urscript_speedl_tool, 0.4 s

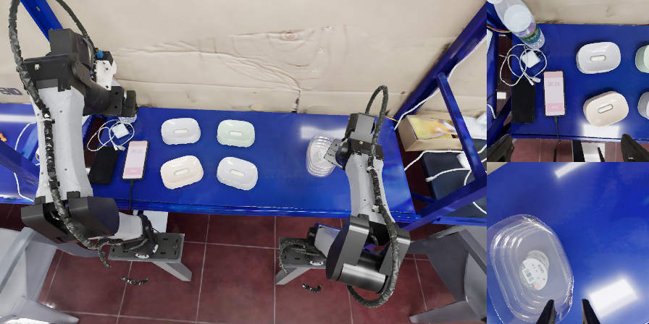R 313 734 418, 19 87 45, 86 7 -51, 25. L -311 556 453, 0 90 44, 100 0 -1, 93. Camera 848, 2 88 48, 100 -2 0

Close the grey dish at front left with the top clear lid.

speedl(in_tool([-0.010, 0.000, 0.044, 0.01, 0.00, -0.02]), a=5) # right
rq_move(189) # right
speedl(in_tool([0.000, 0.000, 0.000, 0.00, 0.00, 0.00]), a=5) # left
rq_move(0) # left
